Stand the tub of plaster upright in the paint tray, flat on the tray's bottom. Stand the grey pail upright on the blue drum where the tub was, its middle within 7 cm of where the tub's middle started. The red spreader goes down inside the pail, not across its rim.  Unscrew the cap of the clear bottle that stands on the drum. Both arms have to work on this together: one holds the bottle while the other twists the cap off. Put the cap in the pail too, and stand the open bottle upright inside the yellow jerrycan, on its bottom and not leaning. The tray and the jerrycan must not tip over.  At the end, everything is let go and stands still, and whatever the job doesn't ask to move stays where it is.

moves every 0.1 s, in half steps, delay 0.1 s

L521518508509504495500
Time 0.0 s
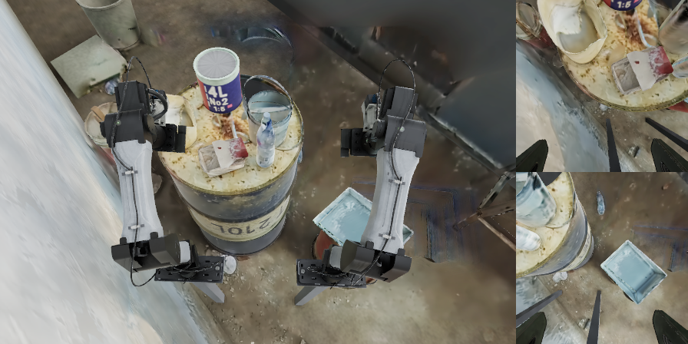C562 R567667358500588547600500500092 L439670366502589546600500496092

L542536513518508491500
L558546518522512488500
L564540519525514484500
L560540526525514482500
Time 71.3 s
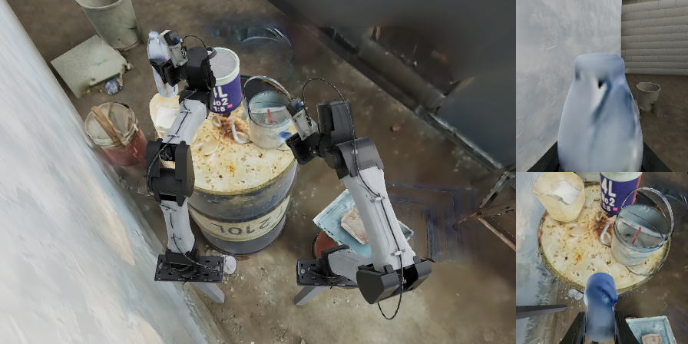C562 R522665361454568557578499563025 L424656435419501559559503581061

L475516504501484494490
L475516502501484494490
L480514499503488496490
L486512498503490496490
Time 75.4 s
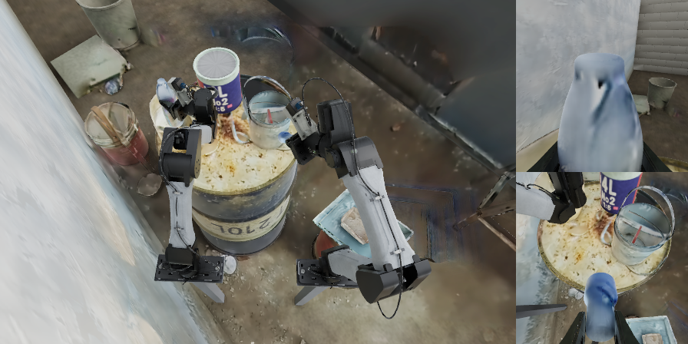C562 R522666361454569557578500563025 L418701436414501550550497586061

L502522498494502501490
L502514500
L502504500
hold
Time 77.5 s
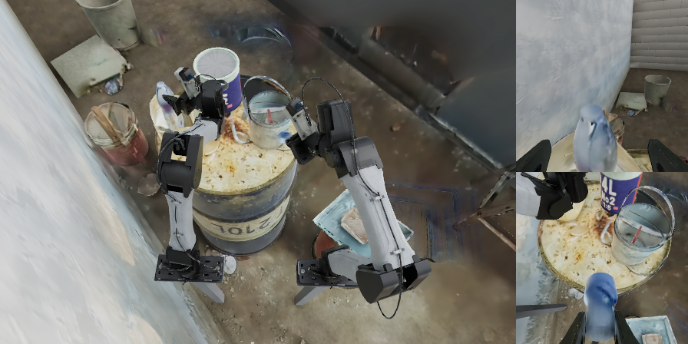C562 R522666361454569557578500563025 L429686431415503553553502585087

L569468465488522498500
L574478472484532497500
L578480481487538492500
L582484485488542490493
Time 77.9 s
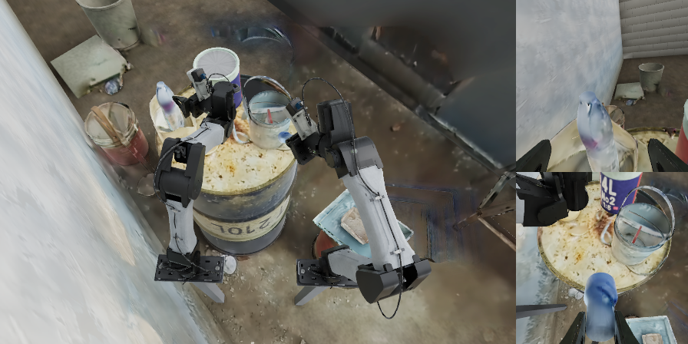C562 R522666361454569557578500563025 L440685426421509561562514577087

L584486486488544490493
L585488486488544488491
L586488484484546489495
L586488484484546487493
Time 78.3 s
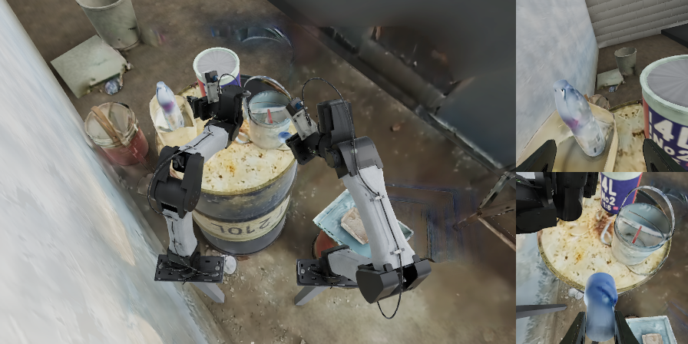C562 R522666361454569557578500563025 L452687424437521575578523559076

L586488482484544487495
L588486482484544487492
L590486481482544487494
L590476483484544487492
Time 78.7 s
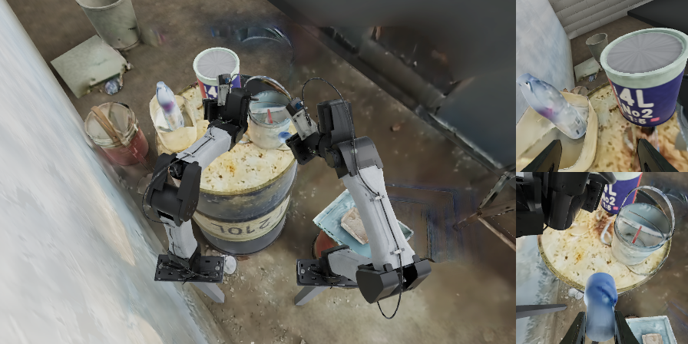C562 R522666361454569557578500563025 L467692420459539582590529532066

L592462485487544484495
L593450487488546484493
L593446487488546484495
L596446486488546484492
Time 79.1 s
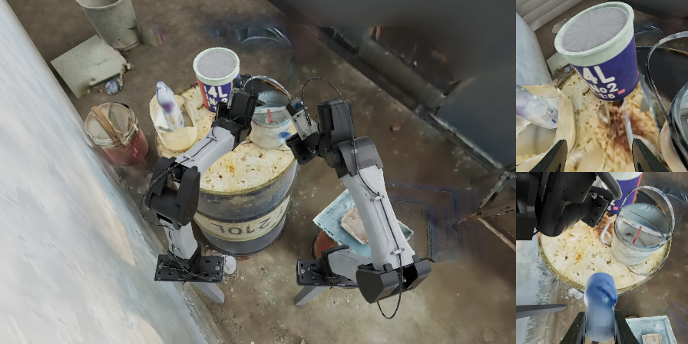C562 R522666361454569557578500563025 L478695417476552582596528510057

L598450484486546486494
L598454482486548486492
L598460484486548486495
L598474486482548489493
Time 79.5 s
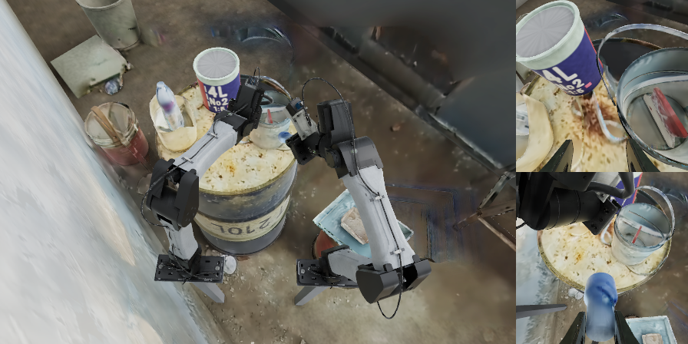C562 R522666361454569557578500563025 L491693413497564577596522485047

L600486486479548490495
L601500488479550490500
L599508488479550492500
L593510491479548492500
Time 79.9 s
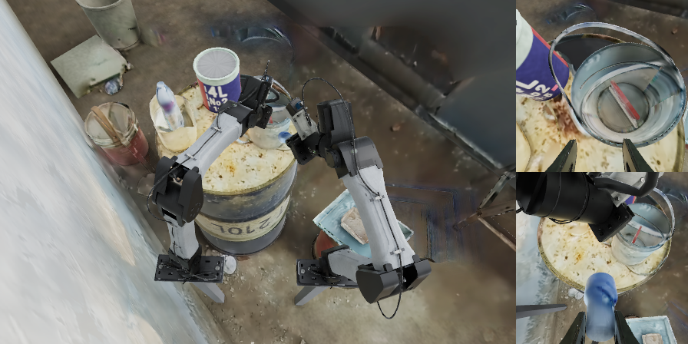C562 R522666361454569557578500563025 L505694409518575564590513459042

L584508494483544491500
L574506494487538492500
L562506494491532494500
L553502497495528495500
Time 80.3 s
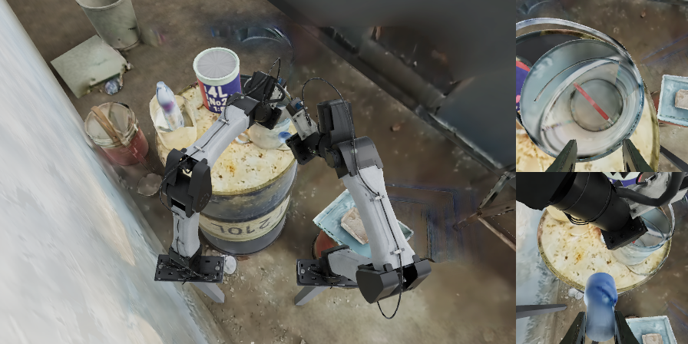C562 R522666361454569557578500563025 L513697408530580552583506444042

L545502499497524495500
L538500500497520495500
L534500502496516497500
L532500501496516497500
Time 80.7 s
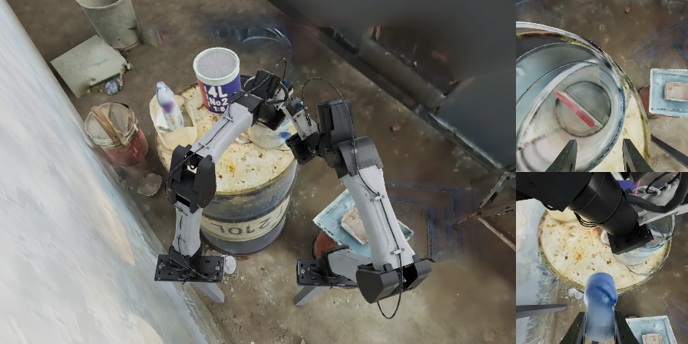C562 R522666361454569557578500563025 L518699407536581546577502436042

L532500503498514498500
L530498503498514498500
L524494502500510498500
L520492501503508496500
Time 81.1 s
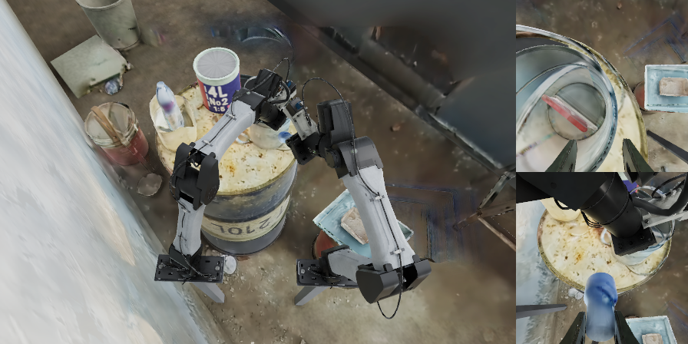C562 R522666361454569557578500563025 L520701407538583541573500432042

L518490501503506496500
L516490503502506498500
L516490503
L513490504
